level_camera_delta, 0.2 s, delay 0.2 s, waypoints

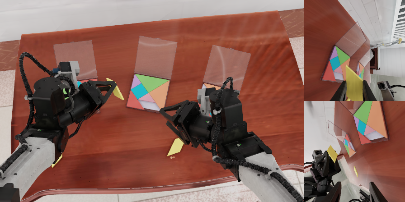R 40 736 255, -73 54 42, 39 84 -38, 44. L -110 735 337, 66 38 65, 45 -89 7, 25. Camera 858, 0 93 38, 100 0 0

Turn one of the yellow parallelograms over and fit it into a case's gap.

R515526491489507470501 L479523505496493530489
